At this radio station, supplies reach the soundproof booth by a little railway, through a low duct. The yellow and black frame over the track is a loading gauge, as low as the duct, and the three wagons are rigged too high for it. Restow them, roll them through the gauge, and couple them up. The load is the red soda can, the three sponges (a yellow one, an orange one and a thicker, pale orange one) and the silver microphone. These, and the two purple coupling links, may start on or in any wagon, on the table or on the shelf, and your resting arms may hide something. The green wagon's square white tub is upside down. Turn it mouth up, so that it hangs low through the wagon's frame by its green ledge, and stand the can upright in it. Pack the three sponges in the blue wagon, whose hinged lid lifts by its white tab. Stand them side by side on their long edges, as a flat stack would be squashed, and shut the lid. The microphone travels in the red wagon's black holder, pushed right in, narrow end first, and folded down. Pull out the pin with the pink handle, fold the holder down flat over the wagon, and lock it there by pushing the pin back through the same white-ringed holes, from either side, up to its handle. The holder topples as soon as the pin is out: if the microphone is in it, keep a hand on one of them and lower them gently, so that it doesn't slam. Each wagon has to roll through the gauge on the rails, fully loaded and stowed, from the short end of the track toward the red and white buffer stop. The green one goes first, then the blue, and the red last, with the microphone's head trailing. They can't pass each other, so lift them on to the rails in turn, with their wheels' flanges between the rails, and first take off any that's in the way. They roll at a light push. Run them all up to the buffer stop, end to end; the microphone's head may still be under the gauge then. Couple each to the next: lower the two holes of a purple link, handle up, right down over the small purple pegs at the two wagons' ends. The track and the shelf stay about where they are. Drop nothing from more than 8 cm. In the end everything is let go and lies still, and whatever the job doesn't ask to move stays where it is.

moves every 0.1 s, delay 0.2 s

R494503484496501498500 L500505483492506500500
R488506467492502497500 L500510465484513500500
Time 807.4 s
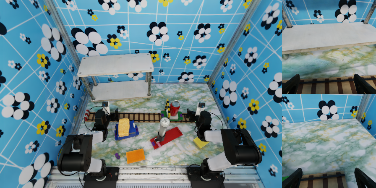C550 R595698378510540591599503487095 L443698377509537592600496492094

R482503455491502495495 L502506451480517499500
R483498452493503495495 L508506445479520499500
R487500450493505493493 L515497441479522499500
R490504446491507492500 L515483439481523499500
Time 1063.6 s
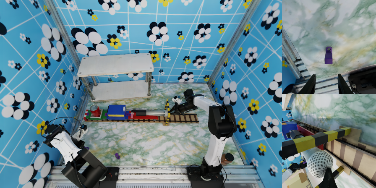C550 R549703376423564497564577497000 L405703310502599510595501468039

L504526503500499499500
L501515503
L500508503
L499504502
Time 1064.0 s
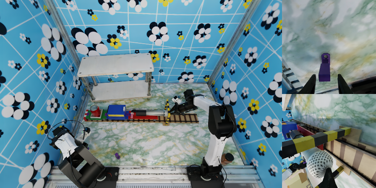C550 R549703376423564497564577497000 L406711310504600509595499468039

L500504501
L501504500
L502504500
L502503500
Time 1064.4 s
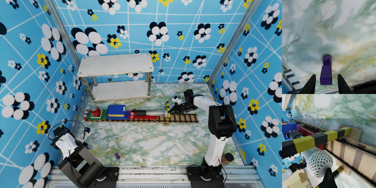C550 R549703376423564497564577497000 L405711311503599510595500468039

L502502500
hold
L501501500500500499470
L501500500500500499470
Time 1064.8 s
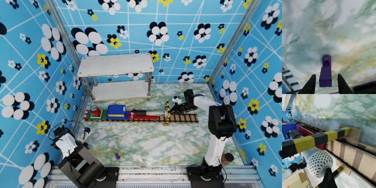C550 R549703376423564497564577497000 L406712310504600509595499469039

L501500500500500500485
L501500500500500500493
L501500500500500500493
L500500500500500500493
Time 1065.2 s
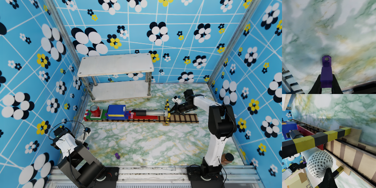C550 R549703376423564497564577497000 L406712310504600509595499469017

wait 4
R501500501 L505487497499501498490
R502500501 L509474493497501496490
R502500501 L509462501498505497490
R502500500 L505454511501508500490
R502501500 L508452522503516502490
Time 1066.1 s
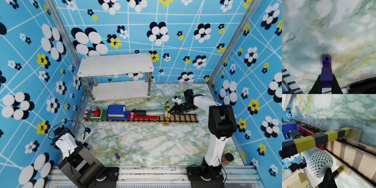C550 R549703377423564497564577498000 L407708310506600507595496468017

R502501500 L511453528503521503490
L514451538504528504490
L515451545505532505490
L516454551505536505490
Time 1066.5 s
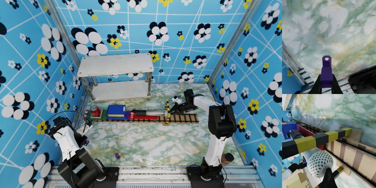C550 R549703377423564497564577498000 L410694320504599510586501449017

L517457555506538506490
L518462558507541506490
L518467561507542507490
L519475562508541507490
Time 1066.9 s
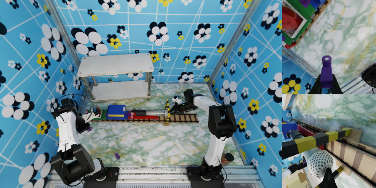C550 R549703377423564497564577498000 L415681340504599514560509420017

L519481564508540507490
L516488556508536506490
L513492550508532506490
L511498541506526504490
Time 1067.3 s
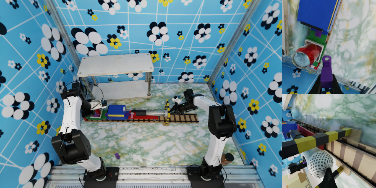C550 R549703377423564497564577498000 L422676361506598518523516404017

L510502537505521503490
L506500527505514502490
L502497516505508502490
L500499511503504501490
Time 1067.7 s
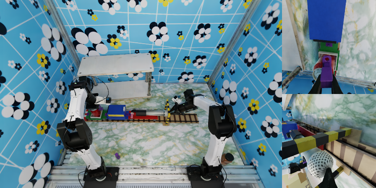C550 R549703377423564497564577498000 L425679372508598517501517402017

L501505510500503501490
L503512510498503500490
L504515510497502500490
L504513509497502500490
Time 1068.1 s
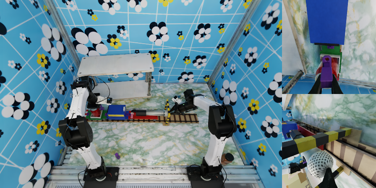C550 R549703377423564497564577498000 L426682373508599515499515401017

L504512508498502500490
L502507507
L500502506
L498499505
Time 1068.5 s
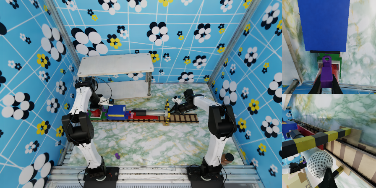C550 R549703376423564497564577498000 L428687375509599510497510401017

L498498504
L499498504
L499498504
L498498504
L498498504
L499497504
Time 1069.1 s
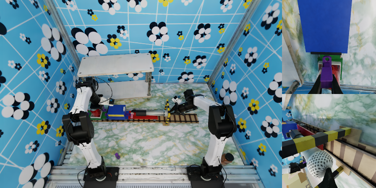C550 R549703376423564497564577498000 L428687375509599510497510401017

L499497503
L499498501
hold
hold
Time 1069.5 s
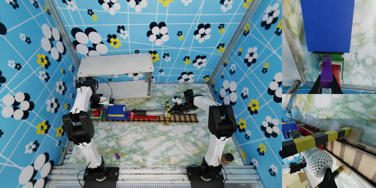C550 R549703376423564497564577498000 L428686376509599511497511401017

hold
L500503501499499501490
L502507501
L503512501497499501490
L504515500496499501490
L504521498493498500490
L503523497492498500490
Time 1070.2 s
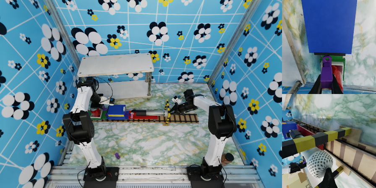C550 R549703376423564497564577498000 L429688377509599511496511401017

L502524496492498500490
L503522495493499500490
L502515495495499501490
L502510494495499501490
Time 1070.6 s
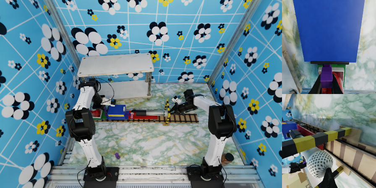C550 R549703376423564497564577498000 L429694378510599505496506400017

L501508493496498501490
L500508493496498501490
L500507493496498501490
L500507493496498501490
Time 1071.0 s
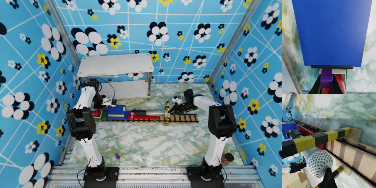C550 R549703376423564497564577498000 L430695378510599505496506400017

L500506493496499500490
L500505494497499500490
L500503496
L500502497
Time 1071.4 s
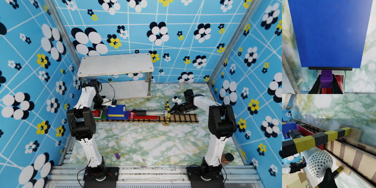C550 R549703376423564497564577498000 L430696377509600503497504400017

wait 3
L500502499
L500504499498500500490
L500506499
L500506500498500500490
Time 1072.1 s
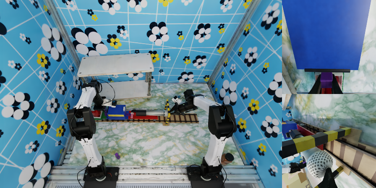C550 R549703376423564497564577498000 L430697376509600502498502400017

L500506501498500500490
L500507501
L500508501498500499490
L500508501498501499490
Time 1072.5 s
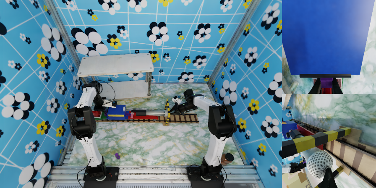C550 R549703376423564497564577498000 L430700376509600498498499400017

L501506501
L500503501
hold
hold
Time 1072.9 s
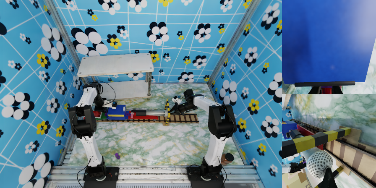C550 R549703376423564497564577498000 L430701376510599497498497400017

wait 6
L500501501500500500514
L501501501500500500514
L501501501500500500511
L500497501
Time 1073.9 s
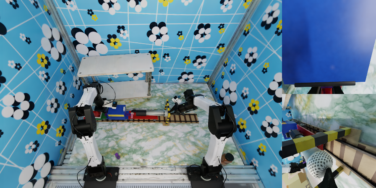C550 R549703376423564497564576498000 L430702376510599495498496400029

L500494501
L500494501
L500494500
L500494499501500500500
L499480499505501501500
L498465499508501501500
L497451498513502503500
L496443496515504504500
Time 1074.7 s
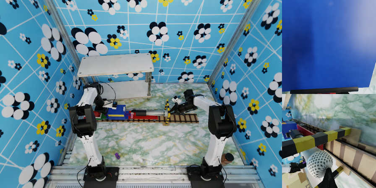C550 R549703376423564497564576498000 L430701376510599497497497400029

L502455484512508505500
L506471472507511507500
L514488452501514508500
L521498440499518509500
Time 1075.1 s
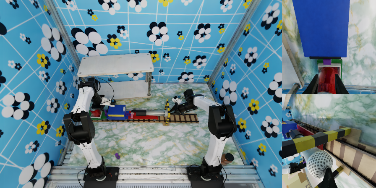C550 R549703376423564497564576498000 L430685372506599511492511401029

L523501434499519510500
L522500435501519510500
L520503437502517510500
L520507438501516510500
